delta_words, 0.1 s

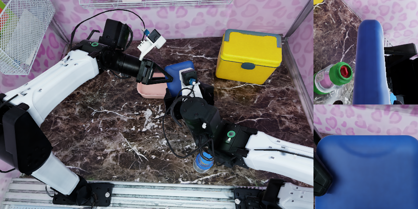R 41 472 298, -21 29 93, 97 -2 23, 89. L -6 449 324, 92 36 -16, 16 -71 -69, 47. Camera 699, -7 88 46, 100 8 0

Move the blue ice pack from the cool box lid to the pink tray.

R right 0 tipaway 0 close 41 L right 0 tipaway 0 close 44
